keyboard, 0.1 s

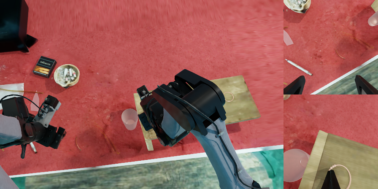R 28 953 366, -21 75 63, 88 -13 46, 0. L -301 903 273, 18 91 37, 91 -2 -41, 88. Camera 1099, 0 91 40, 100 0 0

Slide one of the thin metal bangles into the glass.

R> a10 r1 s1 i1 q1
